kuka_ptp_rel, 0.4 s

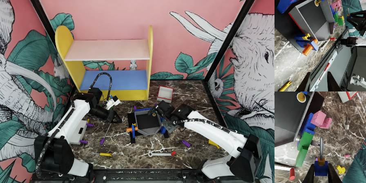R joints 45 81 71 -69 25 9, 244 -161 172, 40 -19 -89, 50 -78 39, 21. L joints -9 85 73 -75 47 14, 237 138 206, -9 -74 -67, -37 -60 71, 27. Camera -112 36 878, 64 0 -77, -1 -100 0

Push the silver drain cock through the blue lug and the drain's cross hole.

R: PTP_REL {A1 15.22, A2 -5.08, A3 -5.30, A4 2.22, A5 9.32, A6 0.21}
R: GRIP(0.0)
L: PTP_REL {A1 -7.90, A2 10.25, A3 5.54, A4 -5.86, A5 9.83, A6 -1.21}
L: GRIP(27.3)
